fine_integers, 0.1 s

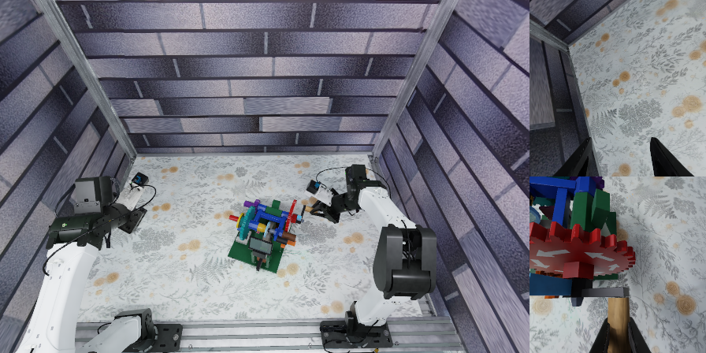R 349 -217 144, 23 63 -74, 93 -37 -2, 17. L 285 335 272, 67 7 -74, -35 -85 -40, 56. Camera -115 -36 903, 63 -1 -78, -2 -100 0
34931,-21666,14391,-21517,-14458,-8104,1719,28492,33538,27232,-26201,7023,-9744,5560

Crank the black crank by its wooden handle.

33253,-21163,16203,-21681,-14439,-7721,0,28494,33532,27229,-26227,7021,-9731,5531
